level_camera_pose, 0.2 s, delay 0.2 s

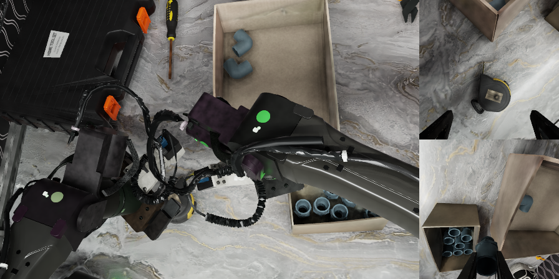R -1 713 234, 8 97 24, -22 -22 95, 23. L -201 756 208, 33 90 29, 69 -2 -72, 94. Camera 868, -14 92 36, 99 15 0
R500678308508597524478478595023 L450689302533590529569498428094

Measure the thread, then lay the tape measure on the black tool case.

R497676304477597494545516588012 L449697300539586534560504420095
